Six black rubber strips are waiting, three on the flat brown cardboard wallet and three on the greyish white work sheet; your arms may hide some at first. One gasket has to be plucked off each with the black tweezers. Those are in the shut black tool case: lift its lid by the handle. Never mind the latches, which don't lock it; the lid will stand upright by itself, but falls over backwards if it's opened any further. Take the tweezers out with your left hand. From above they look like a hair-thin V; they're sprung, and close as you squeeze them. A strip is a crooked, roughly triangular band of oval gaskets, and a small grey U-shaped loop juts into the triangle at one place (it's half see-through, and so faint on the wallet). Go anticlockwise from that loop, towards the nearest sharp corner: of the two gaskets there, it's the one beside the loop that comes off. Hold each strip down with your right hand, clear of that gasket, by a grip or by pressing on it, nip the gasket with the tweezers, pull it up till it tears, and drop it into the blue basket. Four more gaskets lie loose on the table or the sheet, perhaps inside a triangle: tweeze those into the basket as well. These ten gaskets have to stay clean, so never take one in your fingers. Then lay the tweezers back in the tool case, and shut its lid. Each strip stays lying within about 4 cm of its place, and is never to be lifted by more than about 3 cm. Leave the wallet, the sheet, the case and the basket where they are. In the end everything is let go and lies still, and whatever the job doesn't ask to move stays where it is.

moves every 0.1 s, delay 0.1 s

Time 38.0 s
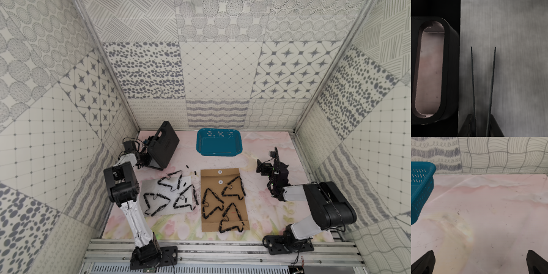C549 R584705383504539592600499496094 L408723401516582555596499472017

L499500492497499500500
L499500492497499500500
L499500493
L499500493
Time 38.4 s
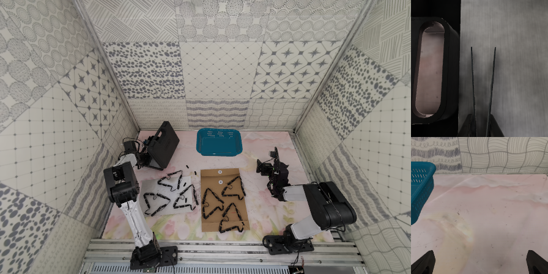C549 R584705383504539592600499496094 L408723401516582555596500473017

L499500494
L499500496
L500500497
hold
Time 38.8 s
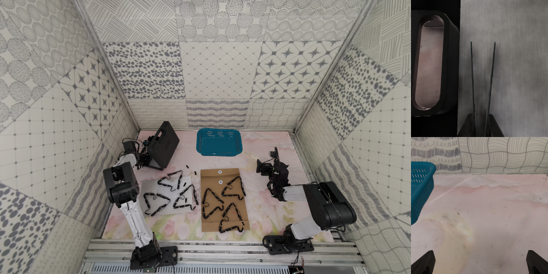C549 R584705383504539592600499496094 L408723400516583554596499473017

hold
hold
hold
L500499501500500500495
L500500501500500500495
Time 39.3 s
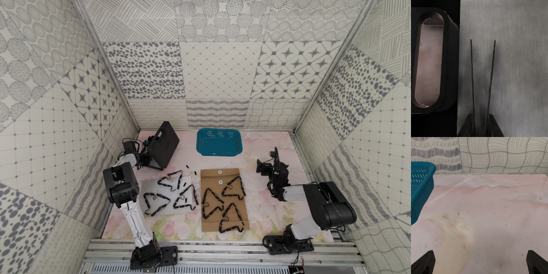C549 R584705383504539592600499496094 L408723400515583553596499473015

L500500501500500500495
L500500502501500500495
L500500502501501500495
L501500502501501500495
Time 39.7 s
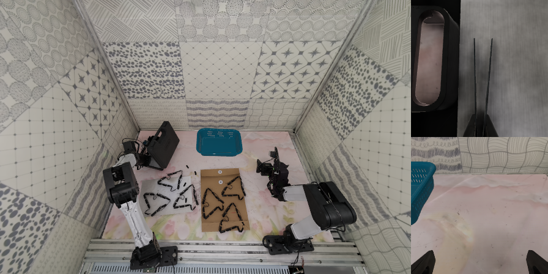C549 R584705383504539592600499496094 L408723399515583553596499473005

L500499502501501500495
L500500502
L500500502
L500500502
